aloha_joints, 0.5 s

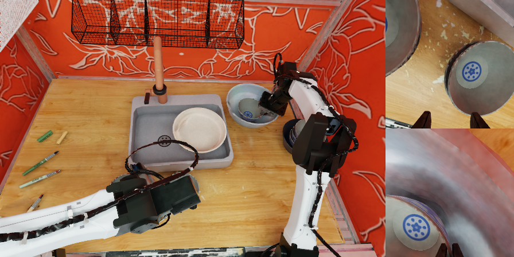R joints -8 138 124 -62 -6 19, 527 -355 57, 26 8 -96, -41 -89 -18, 6. L joints -69 86 65 -56 -16 -100, 154 33 125, 34 -11 -94, 50 -82 27, 38. Camera 0 0 717, 56 -7 -83, -3 -100 7
[-1.210, 1.510, 1.141, -0.975, -0.277, -1.742, 0.41, -0.136, 2.408, 2.168, -1.076, -0.107, 0.331, 0.06]

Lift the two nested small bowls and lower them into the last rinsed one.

[-1.210, 1.510, 1.141, -0.975, -0.275, -1.742, 0.42, -0.136, 2.412, 2.300, -1.210, -0.106, 0.331, 0.00]
